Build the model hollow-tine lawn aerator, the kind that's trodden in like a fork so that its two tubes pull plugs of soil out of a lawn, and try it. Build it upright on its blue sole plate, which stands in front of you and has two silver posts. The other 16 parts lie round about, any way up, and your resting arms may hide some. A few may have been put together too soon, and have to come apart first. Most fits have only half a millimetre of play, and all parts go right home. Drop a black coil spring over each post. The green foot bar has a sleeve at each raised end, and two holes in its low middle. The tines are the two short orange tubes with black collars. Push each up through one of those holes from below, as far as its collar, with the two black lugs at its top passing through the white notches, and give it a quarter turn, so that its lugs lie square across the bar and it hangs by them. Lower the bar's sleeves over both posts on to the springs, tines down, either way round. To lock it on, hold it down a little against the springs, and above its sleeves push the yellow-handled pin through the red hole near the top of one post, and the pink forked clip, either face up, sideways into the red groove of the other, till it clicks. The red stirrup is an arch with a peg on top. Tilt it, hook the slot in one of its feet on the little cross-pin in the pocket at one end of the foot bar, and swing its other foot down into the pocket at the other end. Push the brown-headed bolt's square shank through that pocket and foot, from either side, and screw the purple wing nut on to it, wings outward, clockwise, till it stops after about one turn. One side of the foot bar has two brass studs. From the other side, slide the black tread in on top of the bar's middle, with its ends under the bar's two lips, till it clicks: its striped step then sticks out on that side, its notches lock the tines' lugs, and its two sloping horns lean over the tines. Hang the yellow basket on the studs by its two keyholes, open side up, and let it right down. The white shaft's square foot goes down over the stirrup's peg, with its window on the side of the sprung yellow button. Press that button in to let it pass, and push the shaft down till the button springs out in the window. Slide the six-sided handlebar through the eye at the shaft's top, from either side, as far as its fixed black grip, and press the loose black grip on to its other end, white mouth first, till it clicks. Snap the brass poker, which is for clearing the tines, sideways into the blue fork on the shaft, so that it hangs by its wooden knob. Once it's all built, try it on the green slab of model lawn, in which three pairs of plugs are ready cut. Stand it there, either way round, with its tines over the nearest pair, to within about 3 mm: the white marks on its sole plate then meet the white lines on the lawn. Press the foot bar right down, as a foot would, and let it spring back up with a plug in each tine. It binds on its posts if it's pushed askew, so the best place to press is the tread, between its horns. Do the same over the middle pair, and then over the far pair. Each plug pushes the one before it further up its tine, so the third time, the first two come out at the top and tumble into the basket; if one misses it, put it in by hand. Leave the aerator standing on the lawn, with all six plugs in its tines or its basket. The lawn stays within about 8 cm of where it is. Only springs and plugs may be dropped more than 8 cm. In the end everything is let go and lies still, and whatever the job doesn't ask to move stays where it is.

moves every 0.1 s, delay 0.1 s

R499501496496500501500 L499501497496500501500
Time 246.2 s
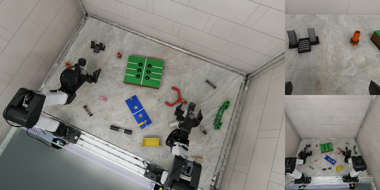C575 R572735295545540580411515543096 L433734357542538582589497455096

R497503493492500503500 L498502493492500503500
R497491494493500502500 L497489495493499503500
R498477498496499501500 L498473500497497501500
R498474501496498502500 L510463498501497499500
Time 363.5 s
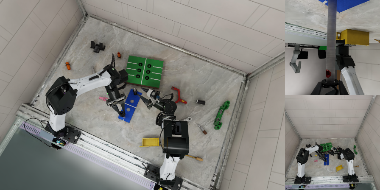C575 R500723314416498555445499416038 L478726283533550420592503539021

L500492498
L500494499
L500496500
hold
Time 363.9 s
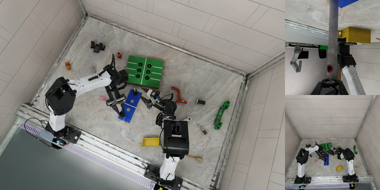C575 R500723314416498555445499416038 L478725282532550419592503538021

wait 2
L501502504
L501503506501499500500
L501504506
L500506503
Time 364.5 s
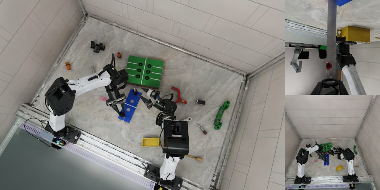C575 R500723314416498555445499416038 L478724282532550420592502538021

L499508503500499502500
L499508503
L499508503
L499508503
L499508503
L499508503
L500507502
L500507502
L499506501
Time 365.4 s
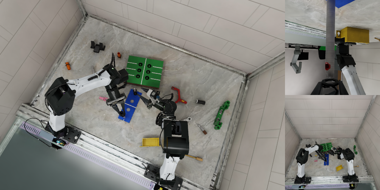C575 R500723314416498555445499416038 L478724283532551420592501538021

L499505500
L499504499
L500503499
hold
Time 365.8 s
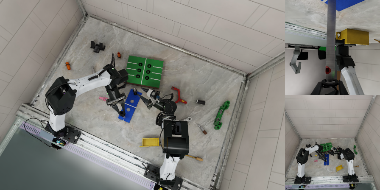C575 R500723314416498555445499416038 L478726283532551420592503539021

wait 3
L500497500498499499500
L499496501497498498500
L498496503496498498500
L498496504496497498500
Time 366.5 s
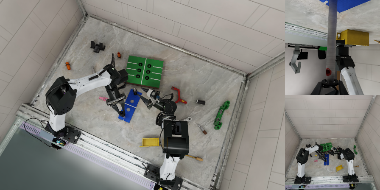C575 R500723314416498555445499416038 L478726283532550420592503539021

L499495503497498498500
L500495501497498499500
L500495500
L500495500
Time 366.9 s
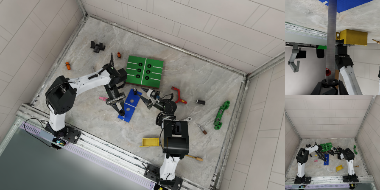C575 R500723314416498555445499416038 L478726284534549420591504541021

L500495500
L500495500
L500496499
L500497498
L500498498
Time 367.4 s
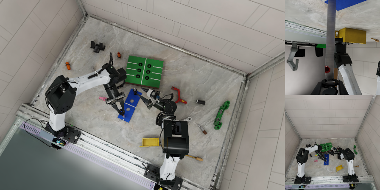C575 R500723314416498555445499416038 L478725285536548420591504542021

L500499498
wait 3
L500501499500501499500
L500502500500501498500
L499504500
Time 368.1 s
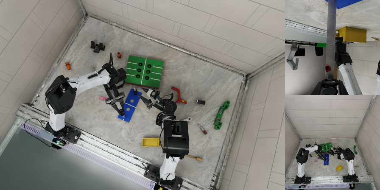C575 R500723314416498555445499416038 L478725284536547419591503542021

L499506500499500500500
L499506501
L500504502
L500503502
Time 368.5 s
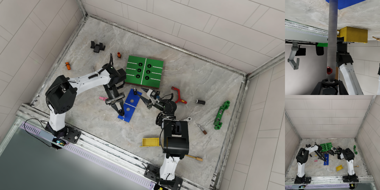C575 R500723314416498555445499416038 L477726284535546419591503541021

L500502502
L500502502
L500502502
L500502502
L500501502
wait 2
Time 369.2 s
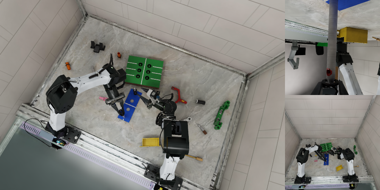C575 R500723314416498555445499416038 L477726284536546419591504542021

L500499499502501501500
L500498496503502503500
L502495495505503502500
L504491494506504502500
L504491496506504501500
L504491496505503500500
L501492497504502500500
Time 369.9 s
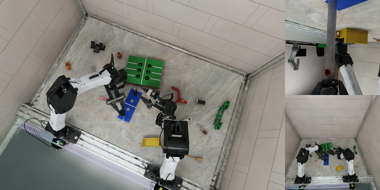C575 R500723314416498555445499416038 L478726284534548419591504541021

L500493497504502501500
L500493497504502501500
L500493497504502500500
L501492497503502500500
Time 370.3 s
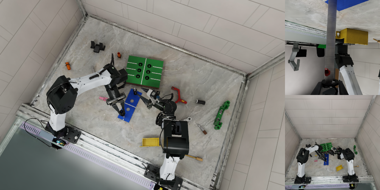C575 R500723314416498555445499416038 L478726284533549419591505540021

L501492498503501499500
L501493499
L500497500
hold
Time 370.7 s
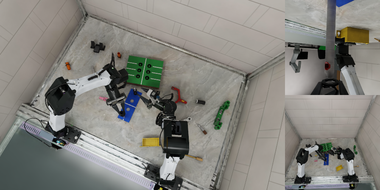C575 R500723314416498555445499416038 L478724283532551420592503539021

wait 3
L499503503500500499500
L498505505500501498500
L498505505
L498507504
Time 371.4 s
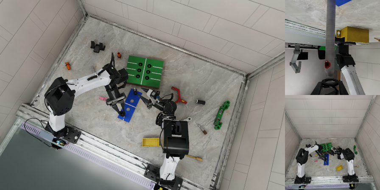C575 R500723314416498555445499416038 L478724283532551420592502538021

L497509504
L498509504
L498509504
L498509503
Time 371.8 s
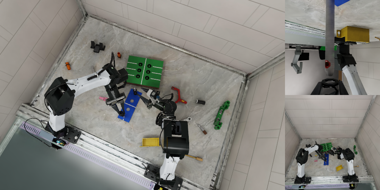C575 R500723314416498555445499416038 L478724283532551420593500538021

L498509503
L498509503
L498509503
L498509502
L499507501
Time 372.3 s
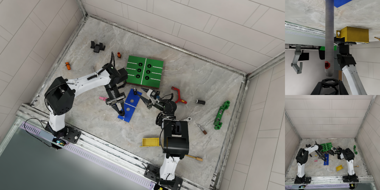C575 R500723314416498555445499416038 L478724284533551420593500538021

L499505500
L500502500
hold
hold
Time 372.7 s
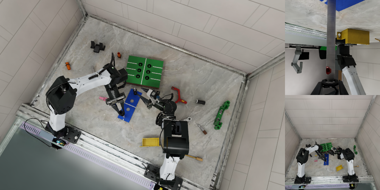C575 R500723314416498555445499416038 L477726284532550420593501538021

hold
L501502500500499500500
L501503500
L502504501501499500500
L503504501
L503507501
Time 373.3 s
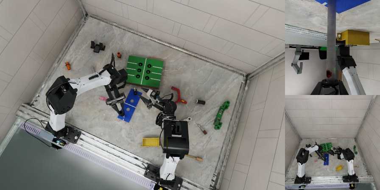C575 R500723314416498555445499416038 L477727284532550420593501538021

L502510500
L501512500
L500512499500499501500
L500508499
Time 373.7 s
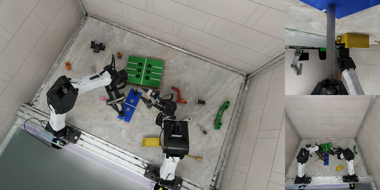C575 R500723314416498555445499416038 L477730284533551420592501538021

L501504500
hold
hold
hold
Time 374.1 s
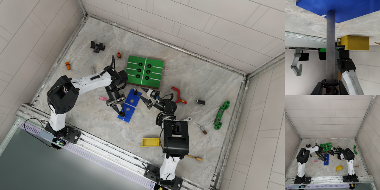C575 R500723314416498555445499416038 L477731284533551420592501538021

hold
L501500500500500501525
L501500500500500501525
L501499500500500501516
hold
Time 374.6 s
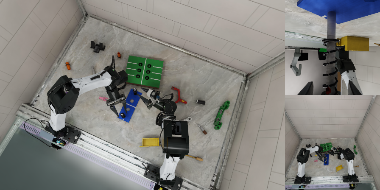C575 R500723314416498555445499416038 L477731284533551420592502539045

hold
hold
hold
hold
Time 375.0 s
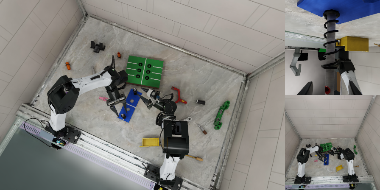C575 R500723314416498555445499416038 L477731284533551420592502539045

hold
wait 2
R511507509494506499500 L492494503499501501500
R521513518489511499500 L485488508497502503500
R535515525486516499500 L487489522500499504500
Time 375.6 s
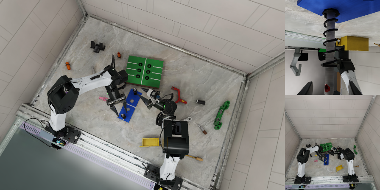C575 R501725315417500556444497417038 L477730284532551420592503539045

R545511531486520498500 L491493536503495505500
R554507531486523496500 L494501544505490507500
R558507530486524495500 L496507547506487509500
R563510525484525495500 L496510548506485511500
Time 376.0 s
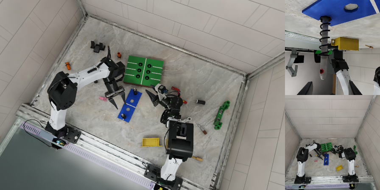C575 R514729322429511570429486431038 L476728296535555425589504545045

R567514521482526494500 L497511550506483511500
R570516512480526494505 L498511550507483510500
R572514506480525493505 L498511549507483509500
R572512498479524493500 L497511548507483508500
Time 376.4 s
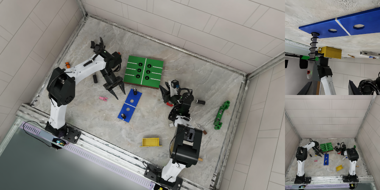C575 R535734328451527583413479455041 L475730310541563434580510559045

R572512492479524493500 L496510548507483508500
R568511484479522493500 L495510550508482507500
R565509478479521493500 L494509552508482507500
R559506474480519494500 L492509556508480508500
